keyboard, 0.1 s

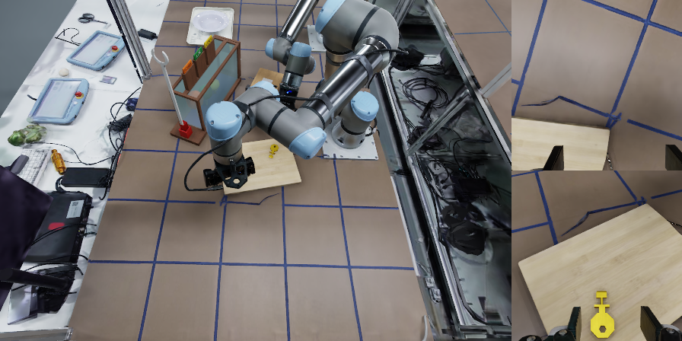R 124 872 691, -23 75 -62, -94 -1 34, 56. L -51 743 365, 0 100 0, -94 0 -33, 86. Camera 1017, 3 87 49, 100 -4 0

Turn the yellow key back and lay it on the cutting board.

R> x1
